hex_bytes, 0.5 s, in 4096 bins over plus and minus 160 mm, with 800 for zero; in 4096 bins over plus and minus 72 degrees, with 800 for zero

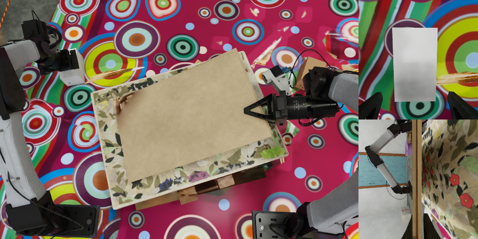R 170 613 227, -95 30 4, 30 95 8, 11. L -445 832 497, -7 94 34, 98 -1 21, 91. Camera 938, -1 95 32, 100 2 0

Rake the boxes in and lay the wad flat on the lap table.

7E48EB8377618027DDBB8800800800800800800014
